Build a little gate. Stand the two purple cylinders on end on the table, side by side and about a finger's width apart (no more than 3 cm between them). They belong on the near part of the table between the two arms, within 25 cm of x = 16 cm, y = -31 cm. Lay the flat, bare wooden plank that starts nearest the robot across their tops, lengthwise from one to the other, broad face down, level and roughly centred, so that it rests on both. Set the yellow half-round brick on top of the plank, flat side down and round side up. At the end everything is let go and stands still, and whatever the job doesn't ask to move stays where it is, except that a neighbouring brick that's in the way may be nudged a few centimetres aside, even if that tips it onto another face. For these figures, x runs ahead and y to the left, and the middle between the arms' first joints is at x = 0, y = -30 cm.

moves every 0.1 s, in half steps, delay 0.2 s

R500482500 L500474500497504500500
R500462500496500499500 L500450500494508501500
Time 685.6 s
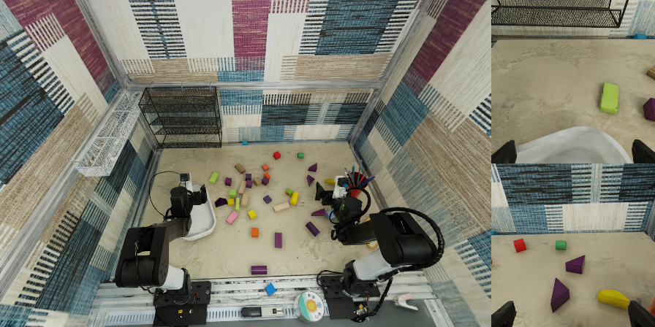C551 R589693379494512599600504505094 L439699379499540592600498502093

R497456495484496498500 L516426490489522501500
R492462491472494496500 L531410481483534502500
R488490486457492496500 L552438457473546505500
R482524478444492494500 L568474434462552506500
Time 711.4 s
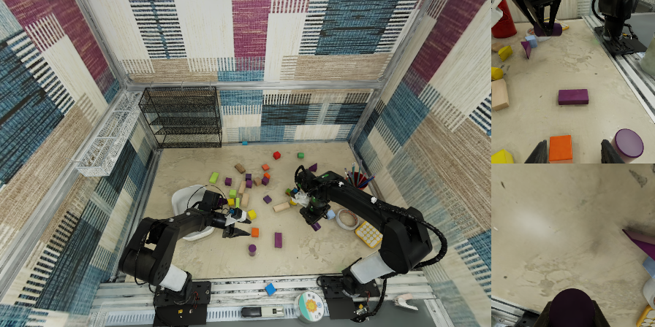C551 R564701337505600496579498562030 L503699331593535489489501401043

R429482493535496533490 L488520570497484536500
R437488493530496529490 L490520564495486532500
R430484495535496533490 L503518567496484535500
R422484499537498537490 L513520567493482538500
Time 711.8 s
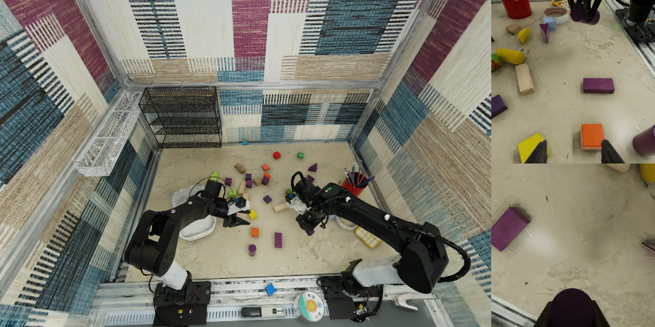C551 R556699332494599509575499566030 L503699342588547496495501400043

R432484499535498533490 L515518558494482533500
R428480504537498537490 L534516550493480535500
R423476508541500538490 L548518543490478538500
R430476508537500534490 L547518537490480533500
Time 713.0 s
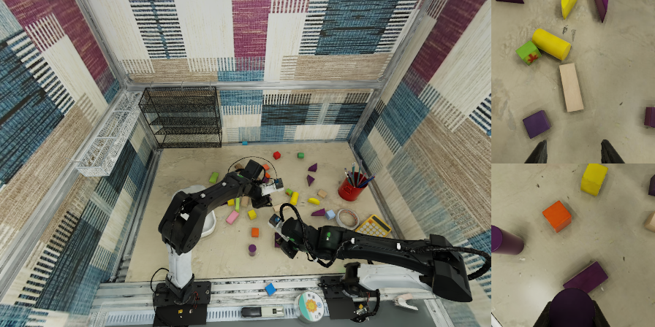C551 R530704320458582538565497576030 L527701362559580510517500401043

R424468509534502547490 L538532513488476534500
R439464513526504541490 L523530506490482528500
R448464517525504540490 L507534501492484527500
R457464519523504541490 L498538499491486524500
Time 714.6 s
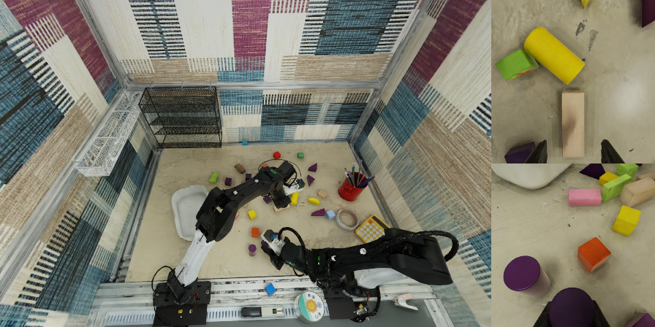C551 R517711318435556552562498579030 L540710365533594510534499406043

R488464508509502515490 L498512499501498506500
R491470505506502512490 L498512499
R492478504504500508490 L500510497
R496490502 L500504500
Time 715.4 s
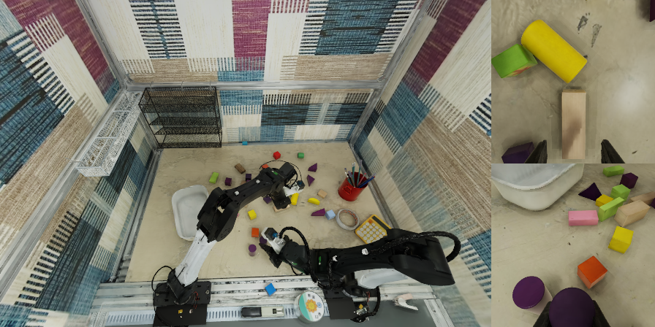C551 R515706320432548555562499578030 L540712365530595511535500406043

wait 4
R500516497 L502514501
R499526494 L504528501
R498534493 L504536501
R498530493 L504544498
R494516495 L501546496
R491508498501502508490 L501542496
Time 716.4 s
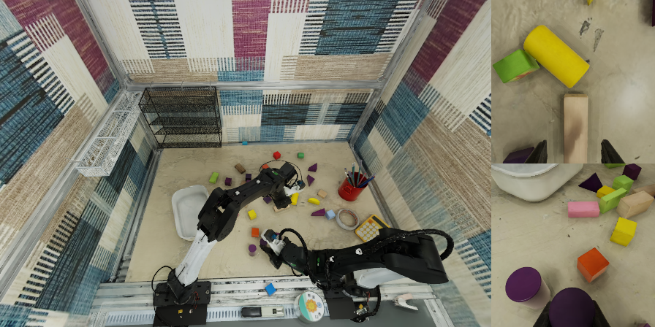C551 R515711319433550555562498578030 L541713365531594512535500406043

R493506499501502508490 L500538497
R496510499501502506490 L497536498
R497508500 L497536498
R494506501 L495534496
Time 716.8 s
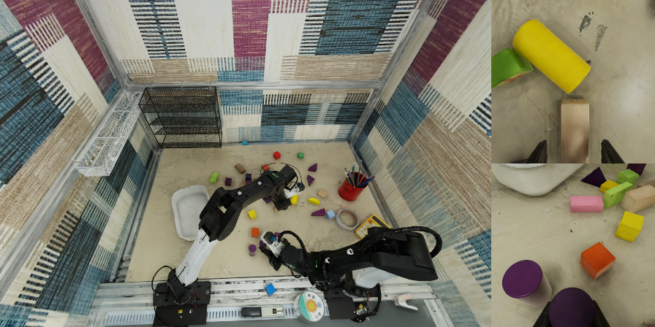C551 R515713319432550554562498579030 L541717365531594512535500406043

R497506500 L497528495
R500506500 L497524495
R501506498 L495520496
R501506498 L495520496
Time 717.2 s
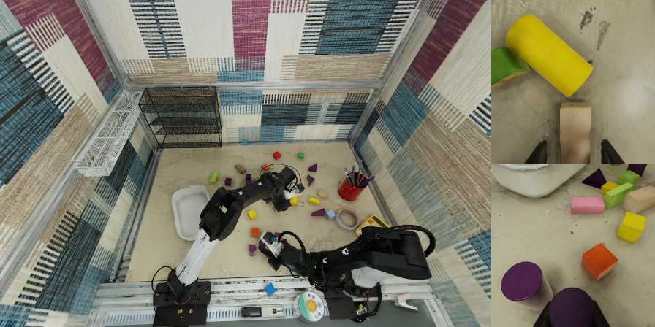C551 R514714319431548555562499579030 L542719365531594512535500406043

R501506498 L494520495
R503506500 L494520495
R503506500 L494518495
R504506498 L497512498
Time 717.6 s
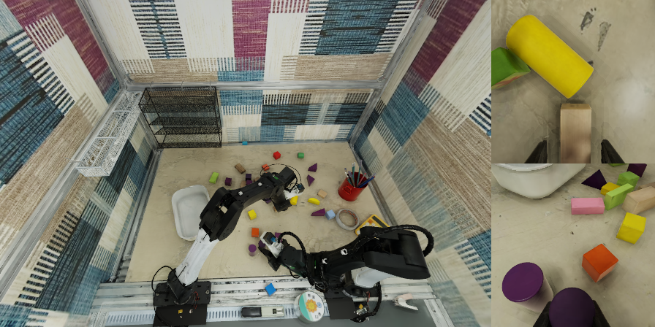C551 R514714319431547555562499578030 L541720365531594512535500406043

R504506498 L498504499
R504504498
R503506500
R503504500
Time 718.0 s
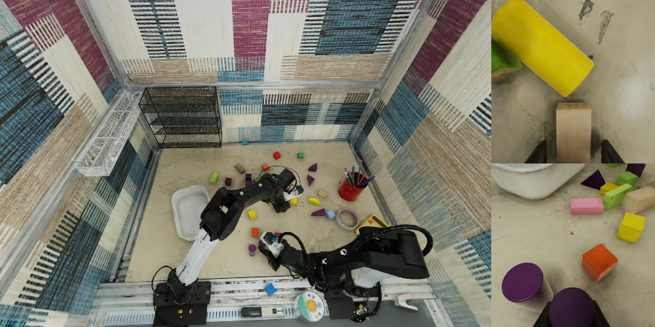C551 R514714319431547555563500578030 L541722365530595511535500406043

R503504500
R503504500
R503504500
R503504500
R503504500
R503504500
R503504500500500497514 L500496500500502500460
R503504500500500497513 L500496500500502500460
R503504500500500497512 L500496500500502500476
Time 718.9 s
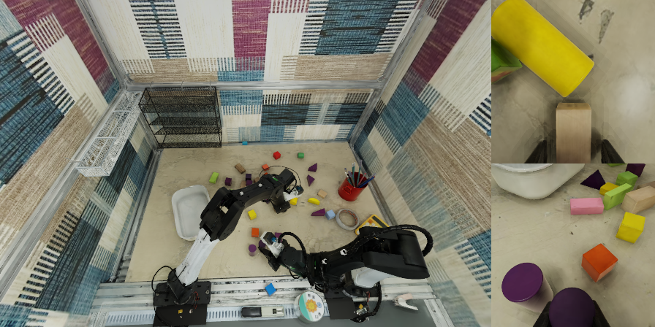C551 R514714319431547555563500578030 L541722365530595511535500406034

R497494500 L500496500500502500476
R492488501502500507500 L500496500500502500476
R492486501502500507500
R494474501502500507500 L500488500
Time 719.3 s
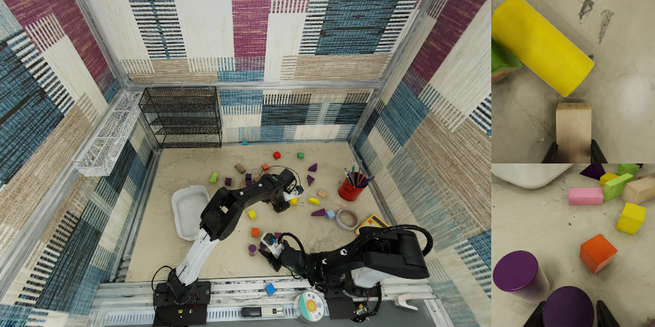C551 R516716319433551555563498578041 L541722365530595511535500406024

R497462498502500507500 L498480499
R505442494501500506500 L497464498
R511432489 L495448496
R540448498 L497430498
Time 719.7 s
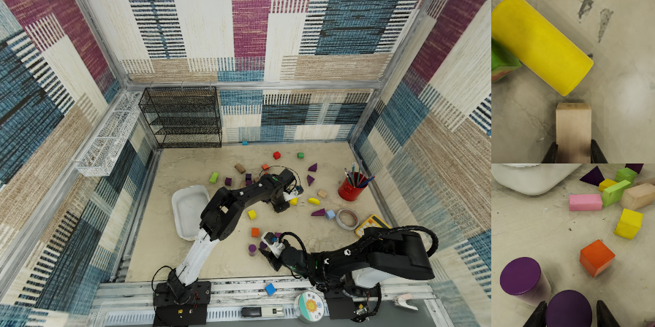C551 R515713319432548555562499578041 L541722365530595510534499406024

R564470510 L500412503
R570496515499502489500 L503406505505502494490
R583522517492506478500 L503394505506502492490
R586530514485510470500 L502388504505504494490
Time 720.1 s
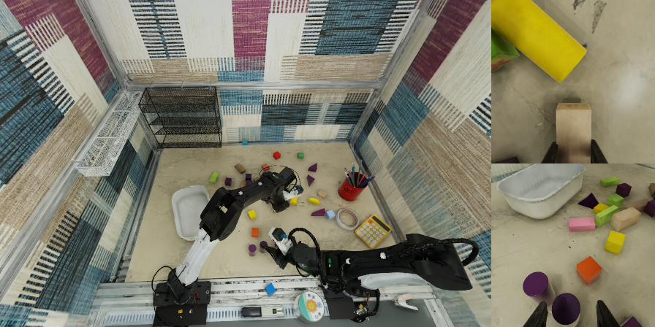C551 R520701319429543556563503578041 L539718363527596508534498406024

R568530508485510473500 L500406503504504495490
R567530505480516471500 L497402500504504495490
R568526508474522469500 L492402494
R576516514470530471500 L480396487
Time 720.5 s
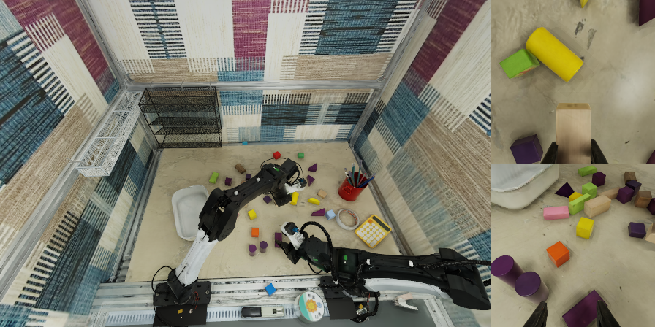C551 R532701322436549559568501573041 L540707365529595510533499406024

R582508519468536472500 L470394484501504496490
R586508517465536473500 L448410469
R587512515463536473500 L439418462501506496490
R586512517460536476500 L427436457502506494490
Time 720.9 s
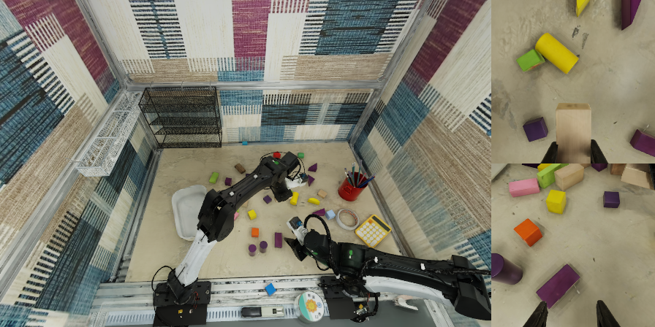C551 R542703325453565560578500562041 L538696363529595509532499405024

R580512518459534478500 L424454458502504494490
R571510523458532479500 L427472457502504494490
R564510525455530482500 L436478462503506492490
R554504532457528486500 L443480460505506491490
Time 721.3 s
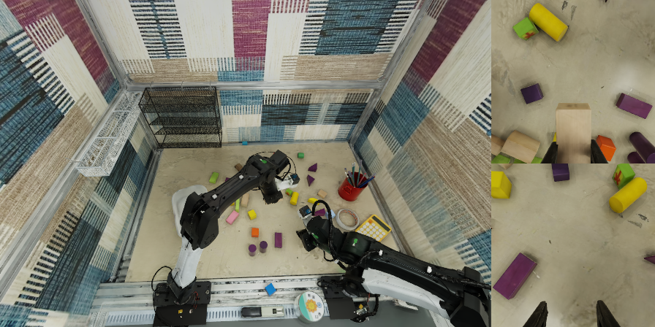C551 R556704331473578557590499543041 L526688355528596507530498405024

R547500537459526491500 L445478459506506489490
R538498543459524493500 L449478452507506491490
R531498548461526495500 L453478447507506491490
R526500551460526496500 L459480442506506489490
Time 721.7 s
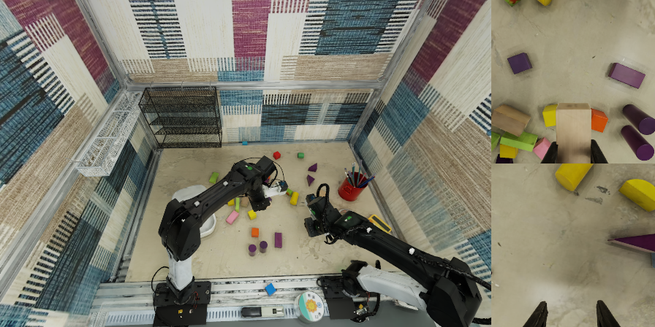C551 R566706338492591542597499523041 L514688347527596506528498404024

R522500553458526498500 L462484439505504491490
R523498554457528499500 L468488434505504491490
R523498551456530501500 L471490431503504492490
R524500547455532502500 L476498427503504492490
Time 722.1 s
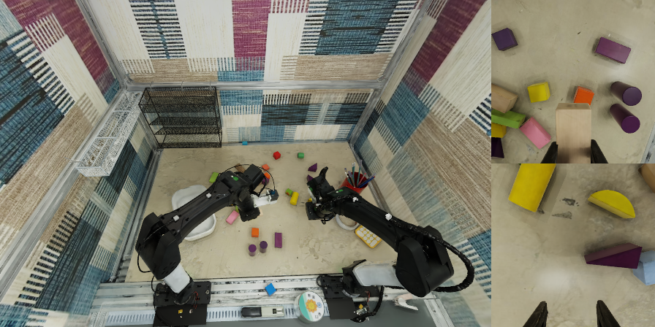C551 R570706350500597525600498507041 L505687337528596506527499404024

R525500543453534504500 L479504427503502492490
R516500515463526504500 L487504452502498494490
R517502508465524506500 L492516465502496494490
R514502501464522507500 L496524479504494495490
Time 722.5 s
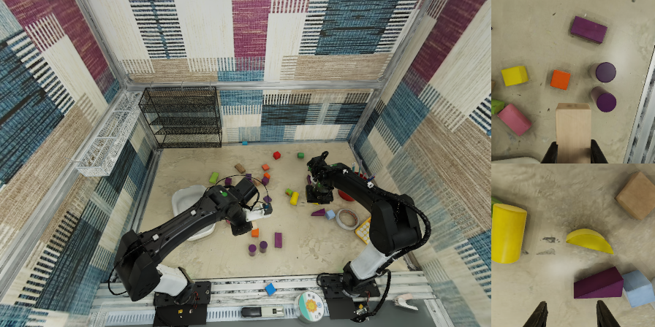C551 R574707363502600509600499491041 L500687325530595506523499403024

R513502516464524507500 L493534474502496497490
R512502504471518505500 L498518486504496495490
R509504492473516505500 L504514498508494493490
R506504487475512506500 L506514505508494493490
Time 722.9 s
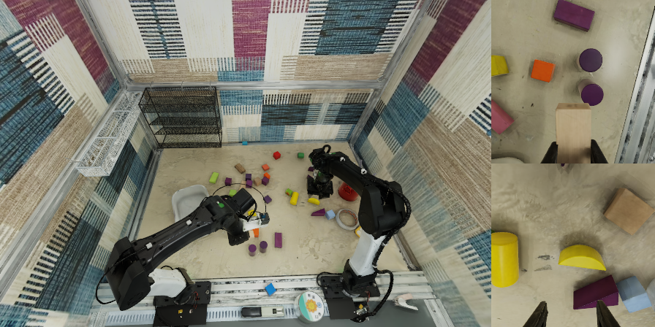C551 R576707369500600497598500480041 L498692319529596504523497403024

R507506495476514504500 L505518504507496495490
R508508496478512505500 L505516507505496497490
R508506493479512504500 L507512508507496495490
R506504492479510504500 L505512507507496495490
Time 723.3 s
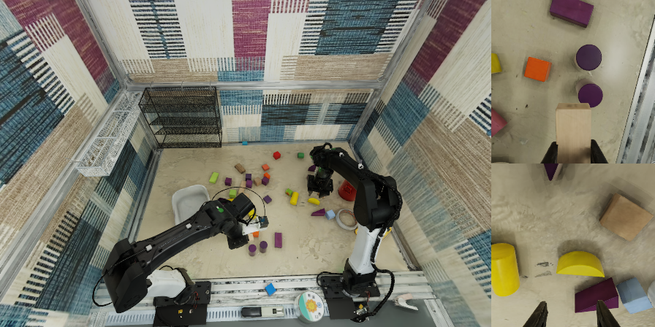C551 R577708371498600491597500475041 L497696318530595505523498403024

R505504494479510504500 L505516504505496497490
R505506491479510504500 L505512504504496495490
R504504485482508504500 L505504507504496495490
R502502481483506502500 L505500507504498495490
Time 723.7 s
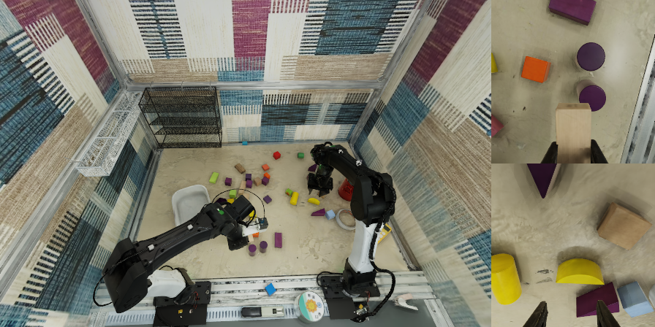C551 R577710374496599487596500471041 L497699318530595505524498403024

R502498481486504502500 L505498507504498495490
R502498481486504502500 L503498505504498495490
R502500481488504503500 L503498505
R501500483488504503500 L502498504
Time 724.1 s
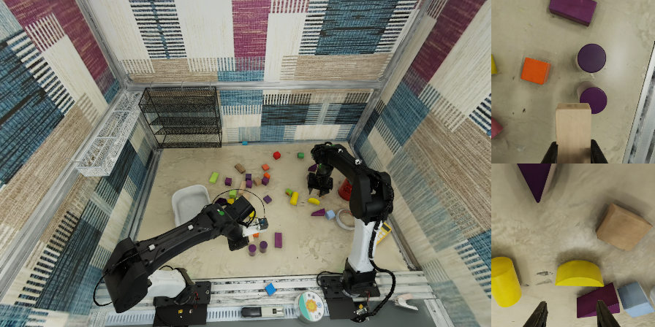C551 R578710374495599485595500469041 L498699318531595506524498403024

R501500486489504501500 L502498504
R501500488492502501500 L503496502
R501498493
R501498496
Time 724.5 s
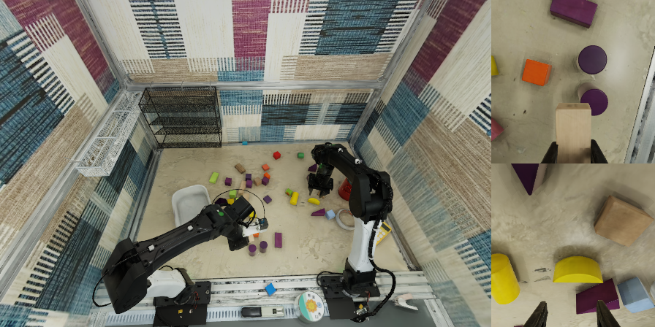C551 R578710372494598481595499468041 L498699318532595507524499403024

hold
hold
hold
hold
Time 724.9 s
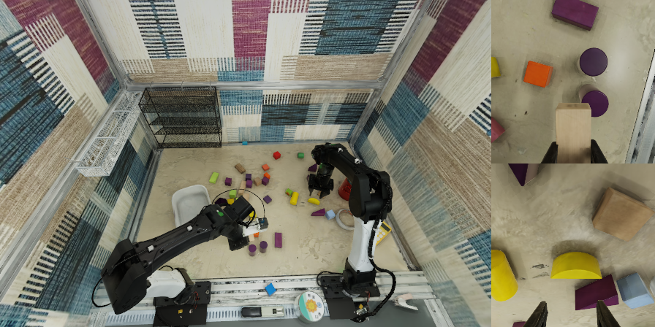C551 R578710371494598479595499468041 L498699319532594507524499403024

R502506501501500498527 L521506496502498501490
R504510501501502498527 L543510491502496501490
R506518502501502498515 L563516488502494501490
R507526501501504498500 L567520492499492502490
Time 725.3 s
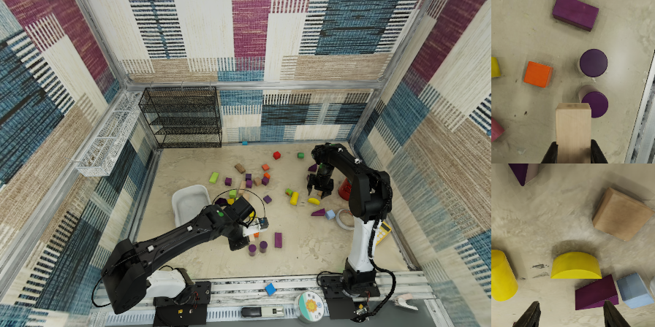C551 R578710371494598479595499468060 L499699318532594508525499403024

R507528501 L555510505501490498490
R506536499 L547508512505490497490
R504540501 L538510513505492497490
R503540500 L533514510504494498490
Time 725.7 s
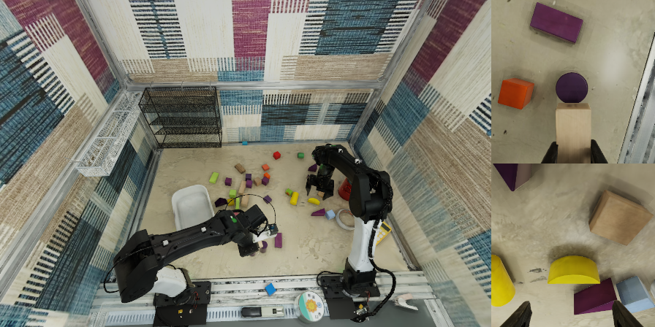C551 R579711371494598479594499466068 L507703315530595506526498403024

R503538500 L524514509
R502534501 L517510508
R502532504 L512510507
R502532501 L508514503
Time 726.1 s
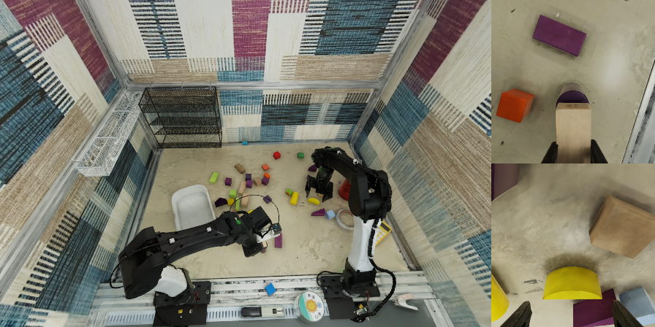C551 R579716371494598479594499466068 L510705316532595508529499404024

R502534501 L506518502
R503532500 L503520500
R503526500 L501520498
R503520500 L500516500
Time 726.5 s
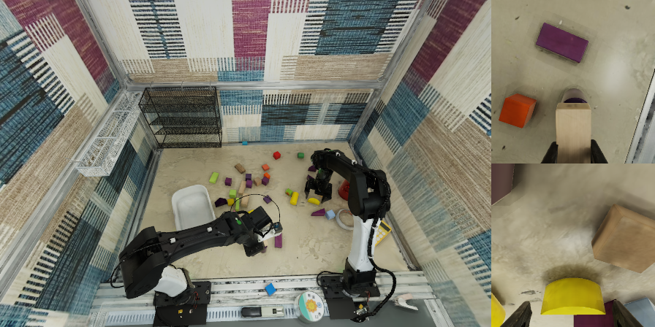C551 R579719371494598479594499466068 L511705316533594509530499404024

R501514498 L500514500
R502512497 L501514498
R502512497 L501512498
R502512497 L500506500
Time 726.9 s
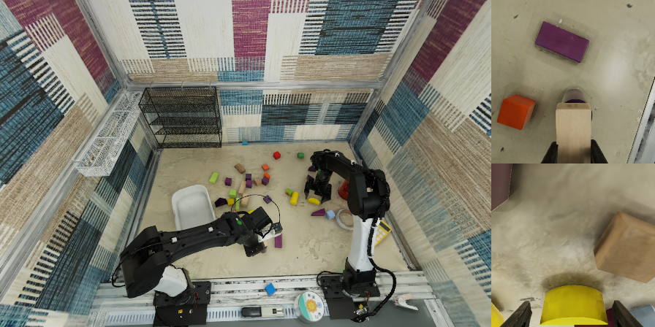C551 R579720372494598480594499466068 L511706316532594509530499405024

R502510497
R503506500
hold
hold
